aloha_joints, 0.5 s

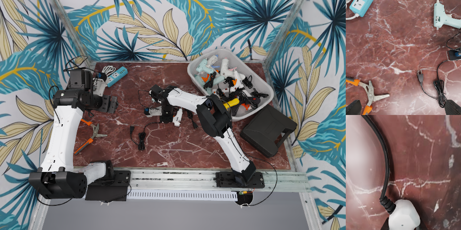R joints 48 135 108 -58 -3 -41, 311 50 14, 0 9 -100, 100 -2 0, 27. L joints 3 64 72 -66 7 12, 268 292 250, 50 -10 -86, -20 -98 0, 91. Camera -167 -9 928, 49 2 -87, 2 -100 -2
[0.044, 1.125, 1.250, -1.156, 0.128, 0.209, 0.99, 0.834, 2.358, 1.884, -1.016, -0.045, -0.715, 0.29]

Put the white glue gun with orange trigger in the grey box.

[0.044, 1.125, 1.250, -1.156, 0.128, 0.209, 1.00, 0.831, 2.325, 2.147, -1.319, -0.052, -0.718, 0.00]
